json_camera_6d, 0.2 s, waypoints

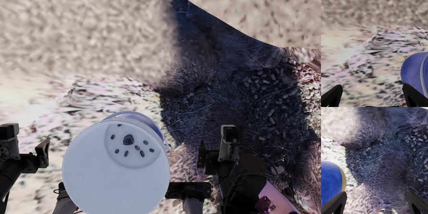R 171 108 653, 1 -53 85, 100 0 -1, 92. L -381 105 655, 0 -51 86, 100 1 0, 92. Camera 948, 1 7 -100
{"right": {"position": [0.171, 0.108, 0.653], "rotation": [-0.005, -0.850, -0.526, 1.000, 0.003, -0.014], "gripper": 0.092}, "left": {"position": [-0.381, 0.105, 0.655], "rotation": [0.010, -0.858, -0.514, 1.000, 0.010, 0.002], "gripper": 0.092}}

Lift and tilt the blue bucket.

{"right": {"position": [0.165, 0.109, 0.643], "rotation": [-0.009, -0.831, -0.556, 1.000, 0.008, -0.029], "gripper": 0.060}, "left": {"position": [-0.380, 0.106, 0.647], "rotation": [0.013, -0.839, -0.544, 1.000, 0.008, 0.011], "gripper": 0.060}}
